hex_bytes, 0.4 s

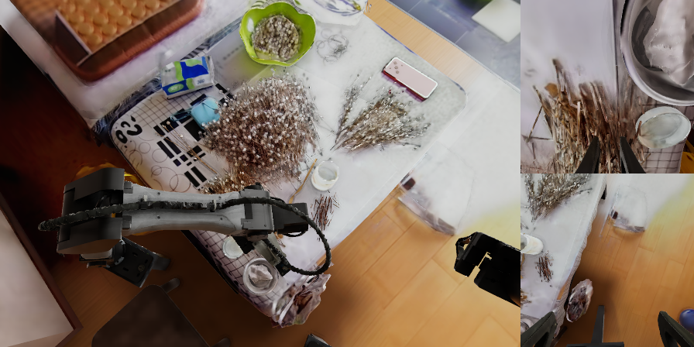R 357 475 34, 22 88 42, 89 -1 -46, 93. L -13 745 111, -2 100 0, -79 -1 -61, 20. Camera 786, 0 94 34, 100 0 0

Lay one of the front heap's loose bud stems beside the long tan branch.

8008008008008008000008017F47DC81E80B7F9E5F
